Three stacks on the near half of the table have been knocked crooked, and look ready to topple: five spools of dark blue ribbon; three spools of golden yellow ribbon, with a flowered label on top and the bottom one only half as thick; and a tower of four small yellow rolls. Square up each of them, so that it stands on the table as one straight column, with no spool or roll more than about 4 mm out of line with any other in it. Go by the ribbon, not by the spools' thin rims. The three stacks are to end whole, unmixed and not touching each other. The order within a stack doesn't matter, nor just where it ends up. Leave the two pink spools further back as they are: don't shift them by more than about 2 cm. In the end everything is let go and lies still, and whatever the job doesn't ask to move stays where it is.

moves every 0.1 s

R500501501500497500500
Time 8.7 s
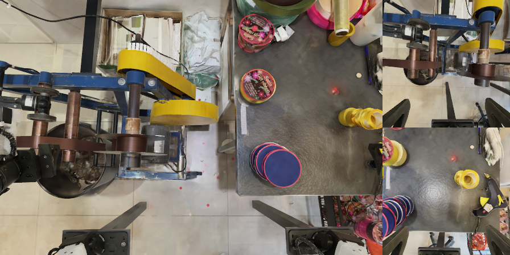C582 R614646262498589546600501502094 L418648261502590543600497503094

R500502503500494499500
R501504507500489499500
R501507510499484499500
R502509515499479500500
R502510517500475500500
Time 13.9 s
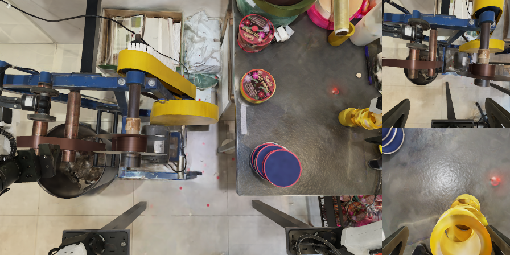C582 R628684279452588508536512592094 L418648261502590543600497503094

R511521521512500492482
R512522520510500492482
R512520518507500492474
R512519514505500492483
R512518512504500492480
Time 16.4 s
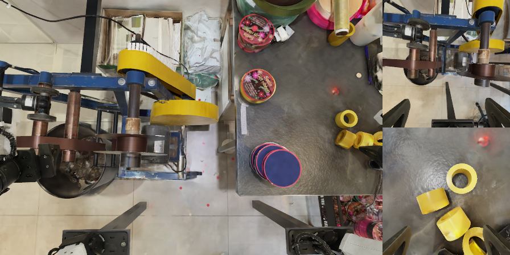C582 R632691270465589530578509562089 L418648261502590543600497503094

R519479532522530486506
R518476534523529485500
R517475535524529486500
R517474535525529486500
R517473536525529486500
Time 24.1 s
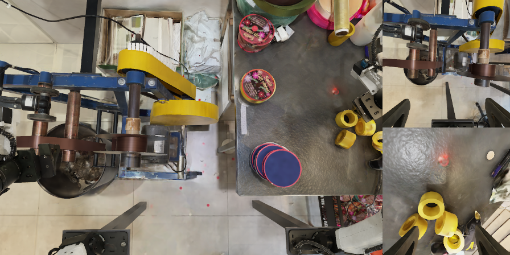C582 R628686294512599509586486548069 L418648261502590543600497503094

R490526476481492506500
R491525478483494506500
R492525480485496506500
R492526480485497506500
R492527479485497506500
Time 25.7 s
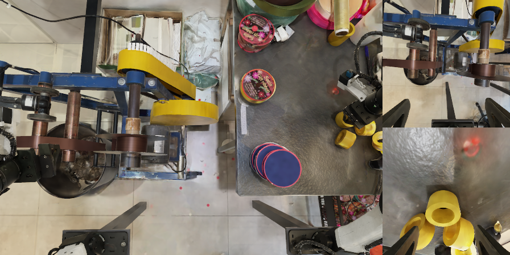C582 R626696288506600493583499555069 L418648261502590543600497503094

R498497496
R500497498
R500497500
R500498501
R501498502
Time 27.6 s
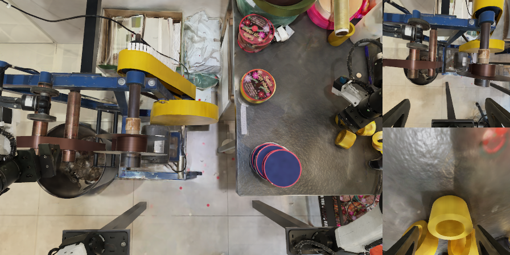C582 R625702286505599490583502556069 L418648261502590543600497503094

R501512507503501499490
R501510506503501499490
R501507505502501499483
R501506504502501500488
R499502503501501500493
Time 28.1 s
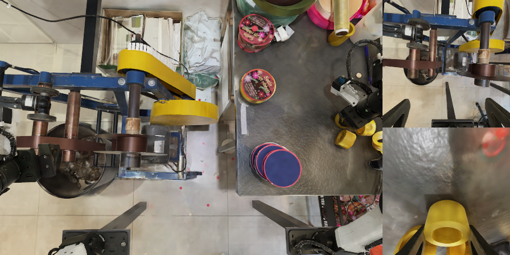C582 R625704286505599491583501556050 L418648261502590543600497503094

R498498503
R494492503500499500500
R490487503498497500500
R485486509499494500506
R481490513499491500500
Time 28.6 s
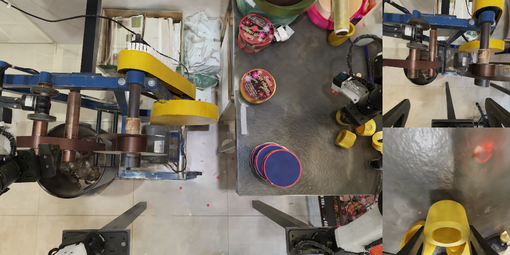C582 R624699288506600493582499557050 L418648261502590543600497503094

R477501516498489500500
R477509517498488500500
R482510512498491500500
R485510511498492500500
R487509511499493500500
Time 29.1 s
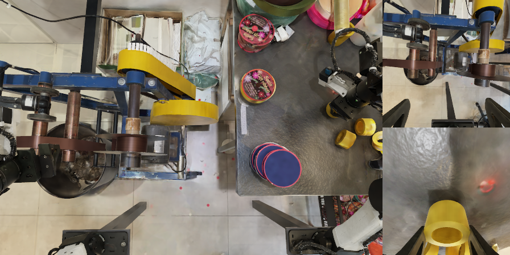C582 R616699295506600494574499567050 L418648261502590543600497503094

R487509512499494500500
R488512509499495500500
R490513508499496500500
R492513507499497500500
R494512507
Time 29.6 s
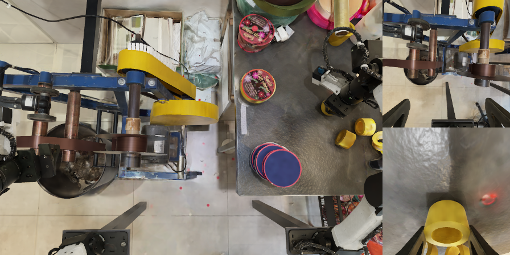C582 R614701296506600493572500570050 L418648261502590543600497503094

R494513507
R494513508
R495512508
R495513507
R495514506
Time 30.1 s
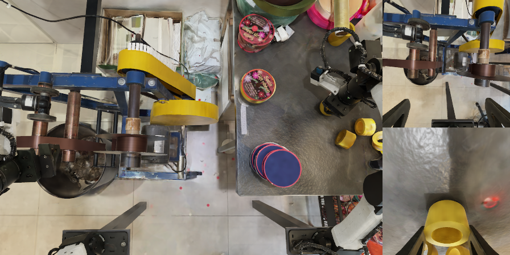C582 R613702297506600493571500570050 L418648261502590543600497503094

R496514506
R496514505
R495513504
R496513504
R496513504
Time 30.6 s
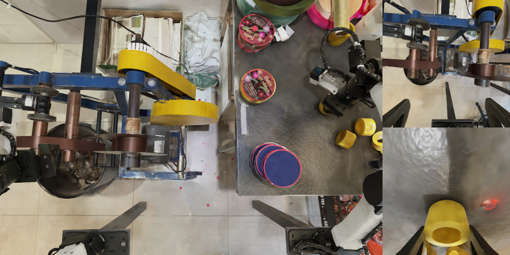C582 R613703297507600494571500570050 L418648261502590543600497503094

R496511503
R498508502
R498508502
R498508501
R498507500
R499507500
R499507500
R499507500
R499507500
R499507500
R499507500
R499507500
R499507500
R499507500
R499506499
R499505499
R499503498498500500514
R499501497497500500511
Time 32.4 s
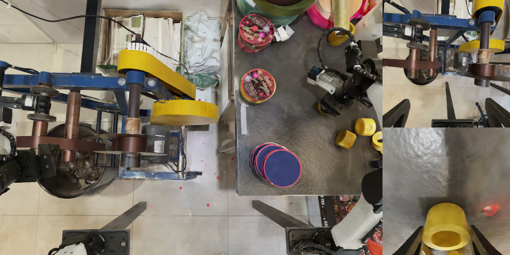C582 R612705298507600494570500571058 L418648261502590543600497503094

R500492494496500500515
R503478491497500500509
R506463490499500499505
R508455489
R513454484500497497500
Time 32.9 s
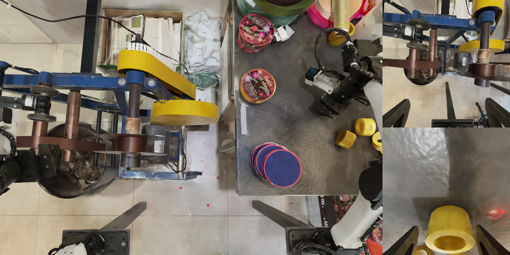C582 R611705297507599490569502572069 L418648261502590543600497503094

R517454479500495495500
R521454469499491493500
R523452461500488492500
R526453452499486491500
R527456452499487490500
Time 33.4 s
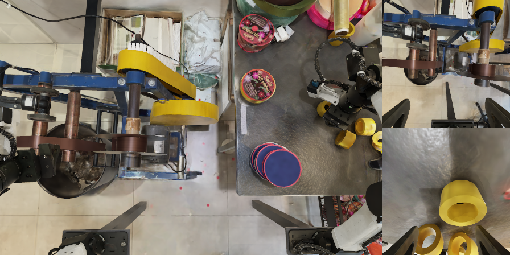C582 R613699287512598487558504581069 L418648261502590543600497503094

R527461460500489491500
R526467466501491491500
R524472470501493492500
R522474474502495493500
R519478482504496494500
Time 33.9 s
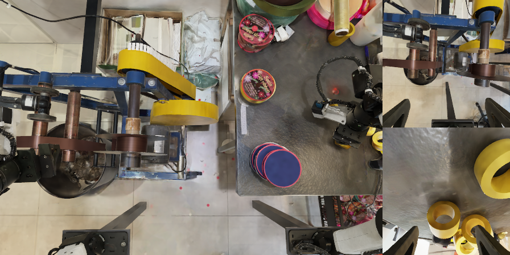C582 R617696275518597484549506587069 L418648261502590543600497503094

R517481487505498494500
R516482491506499495500
R515483494506501495500
R514483496506501496500
R513484497506502496500
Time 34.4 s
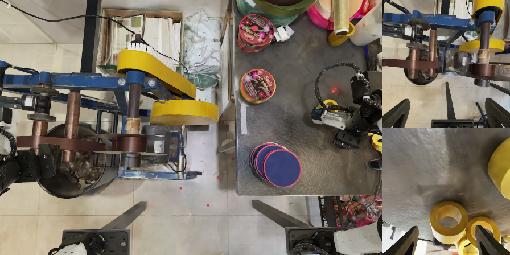C582 R618699272519597483546506588069 L418648261502590543600497503094

R513481497506502496500
R513480496505502496500
R513480496505502496500
R513480495505502496500
R513479495505502496500
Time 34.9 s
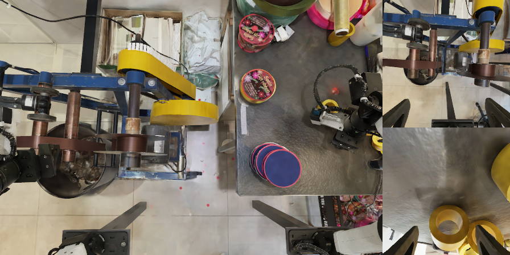C582 R618700272519597483546506588069 L418648261502590543600497503094

R513477496505502496500
R513476497505502496500
R513475496505502496500
R511477497505502496500
R506483497503501497500
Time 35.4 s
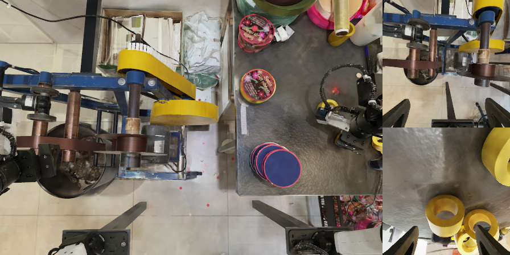C582 R621697272522597488548501588069 L418648261502590543600497503094

R502490496
R501496497
R500498498
hold
hold
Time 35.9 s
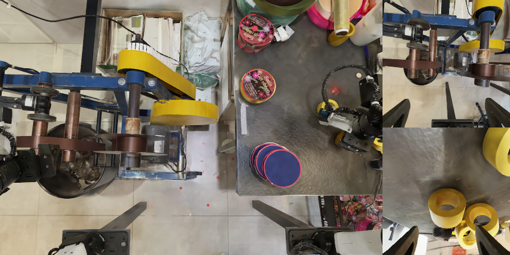C582 R622695271523596488548500588069 L418648261502590543600497503094

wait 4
R500503502
R500506503
R500512504501500501500
R501519504502501500500
R501527504
R501533502
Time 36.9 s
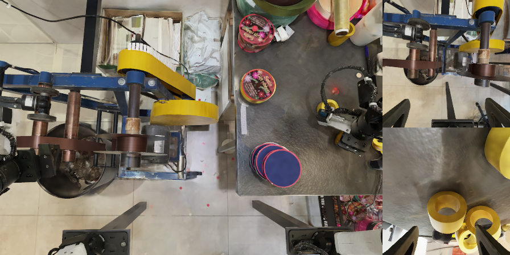C582 R622697270523596488548500588069 L418648261502590543600497503094

R501531503501501500500
R501528503
R501523503500501500490
R501521502499501501490
R501518502499501501481
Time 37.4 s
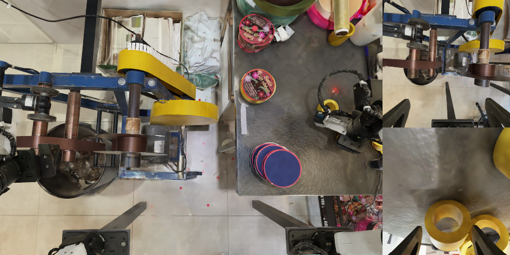C582 R622701270523597489548499588057 L418648261502590543600497503094

R501518501498501501486
R500518500498501501492
R500517500
R499516497496501501500
R499515495495501501500
R499506494494501501500
R498497492494501501500
R496491496497502503500
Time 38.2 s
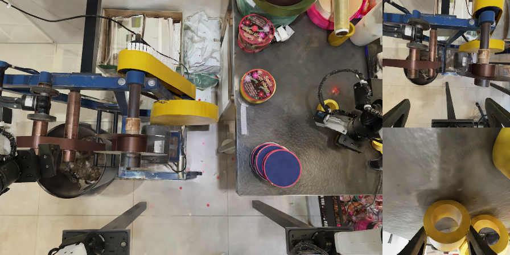C582 R622701270523596488548500588048 L418648261502590543600497503094

R494485499501503505500
R492483505507505506500
R491483510512506508500
R488482513518508511500
R486480517523509513500
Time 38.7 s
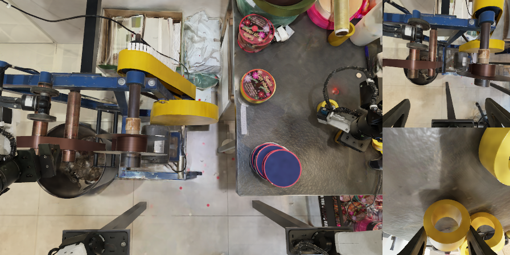C582 R621699272518598493553496585048 L418648261502590543600497503094

R484480518525510514500
R483483520525510515500
R483484522525510516500
R483484524526510516500
R484481525527510516500
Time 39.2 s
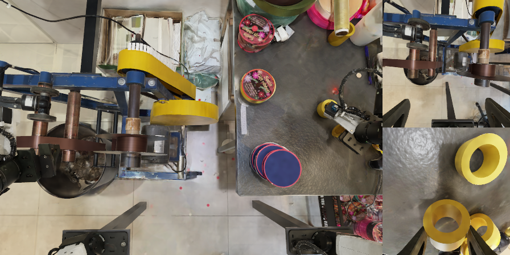C582 R618696275506599512563487576048 L418648261502590543600497503094

R483479527528510516500
R484477529528510516500
R485477531529509516500
R486476532529509517500
R487475532530508517500
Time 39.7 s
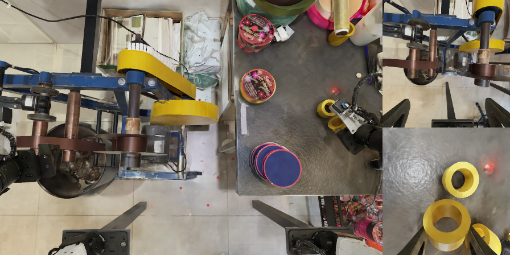C582 R615695279495594535575481563048 L418648261502590543600497503094

R487473534531508517500
R488471535531508517500
R488470536532508517500
R490468536532507517500
R491467535533507516500
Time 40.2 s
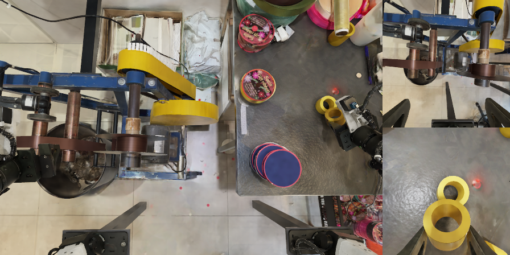C582 R613696286486580559587482546048 L418648261502590543600497503094

R492464535534507516500
R493463534534506516500
R494460533535506517500
R495458531535506517500
R494458529535505517500
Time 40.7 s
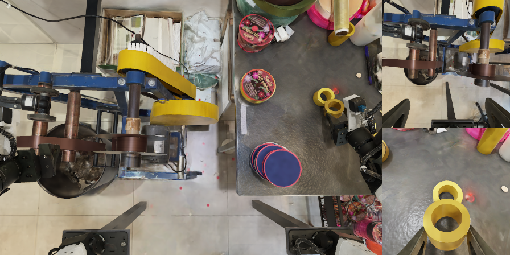C582 R612696291483563576594487531048 L418648261502590543600497503094

R494460525533504516500
R495463522532504515500
R496468517528503514500
R496470514526502512500
R496474511522500508500
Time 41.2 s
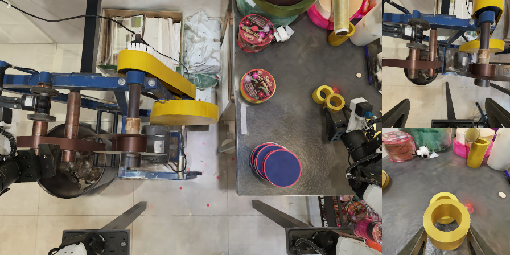C582 R612696295483541590598499519048 L418648261502590543600497503094

R495477509519499506500
R495477508516498503500
R495480506514497502500
R495483505512497501500
R495486504510496501500
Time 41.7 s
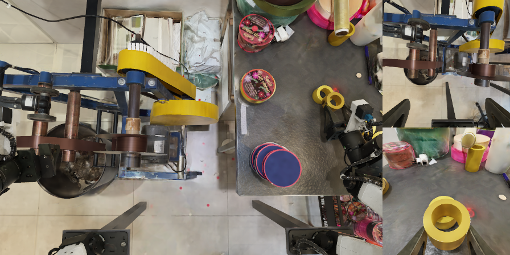C582 R612697297483534593598501518048 L418648261502590543600497503094

R495487503509496500500
R495489502508497501500
R494492501507497501500
R494492501506497501500
R494491500505497501500
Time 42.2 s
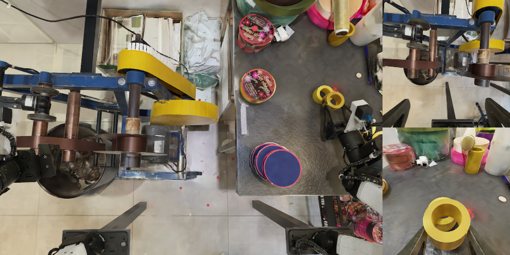C582 R612697297483531593598500518048 L418648261502590543600497503094

R494491500505497501500
R494491500505497501500
R494491500505497501500
R494491500505497501500
R494491501505497501500
R495491501504497500500
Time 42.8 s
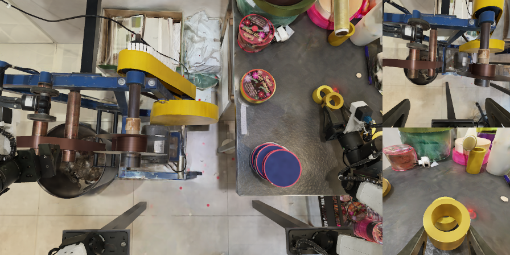C582 R611697297481530593598501519048 L418648261502590543600497503094

R497491502504498500500
R499492502503499499500
R500494502
R500496501
R501496501
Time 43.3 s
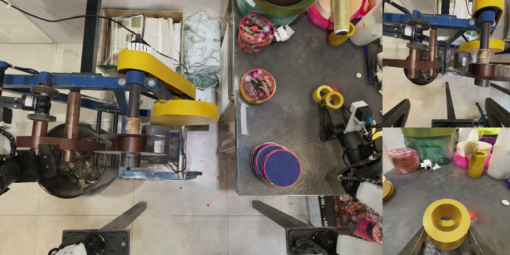C582 R611696297480528594598501520048 L418648261502590543600497503094

R501497501
R501497501
R500497501
R501497501
R501497501
R501497501
R500497501
R501497501
R501498501
R501498501
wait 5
R501499502
R501498503498501500500
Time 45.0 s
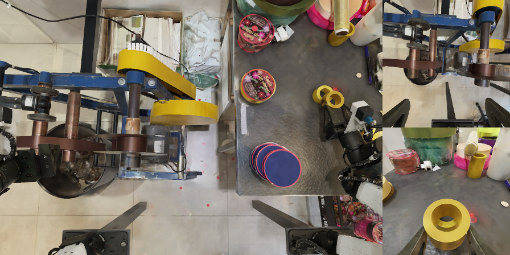C582 R611695297480528594598501521048 L418648261502590543600497503094

R499493507
R498490509
R496493511
R495499510498501501500
R495506509498500501500
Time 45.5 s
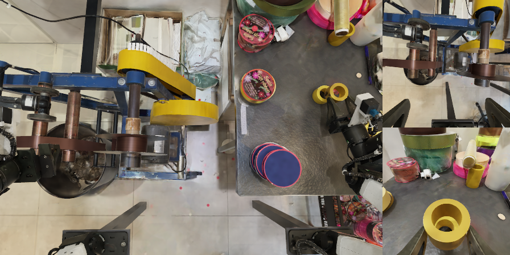C582 R611689301480526595598499521048 L418648261502590543600497503094

R496510509
R496514509
R496518508498500502500
R496518506
R497516505
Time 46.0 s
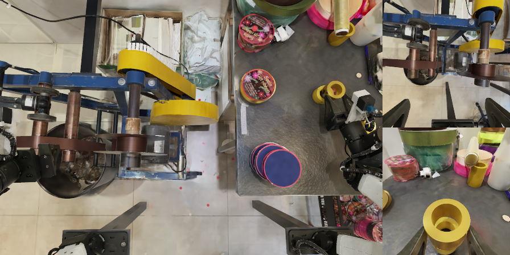C582 R610691304480527594598499521048 L418648261502590543600497503094

R497513504
R497510504
R497511503499501501500
R497512502
R497511501
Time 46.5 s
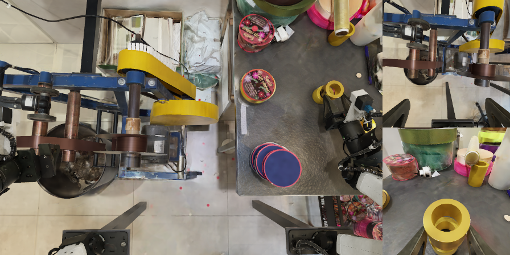C582 R610693304480526594598499521048 L418648261502590543600497503094

R497511501
R497510501
R497510501
R497511501
R497511501
R498509500
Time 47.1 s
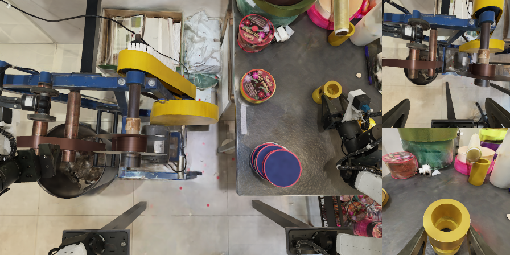C582 R609695305480527594598499521048 L418648261502590543600497503094

R499504500
hold
R500502499
R500503498
R500504498
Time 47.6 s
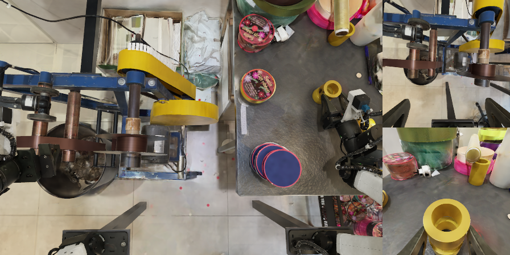C582 R609694305480526594598500520048 L418648261502590543600497503094

R500504498
R500503498
R500503498
R500502498
R500502498
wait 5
R500501500
R500502500
R500504499
R500506499
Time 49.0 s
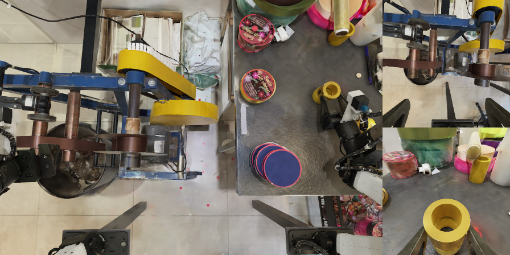C582 R609696304480527594598500520048 L418648261502590543600497503094

R501507500
R501505501
R501502501
R501502500
R501502500
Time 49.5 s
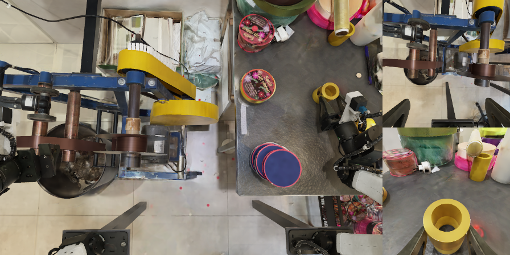C582 R609697304480527594598500520048 L418648261502590543600497503094

hold
hold
R501502500
hold
hold
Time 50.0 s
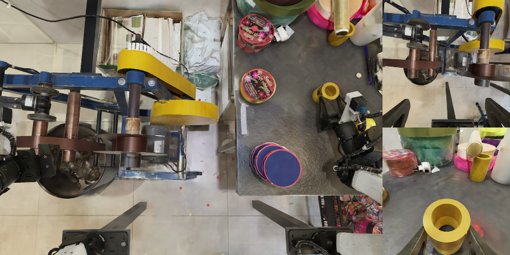C582 R609697304480527594598500520048 L418648261502590543600497503094

hold
hold
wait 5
R500501500499500500506
R500501500499500500506
hold
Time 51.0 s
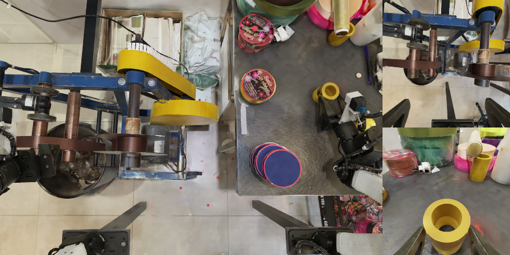C582 R609697304480527594598500520053 L418648261502590543600497503094

hold
hold
hold
R500502500499500500511
R500502500499500500511
R500500497497499501517
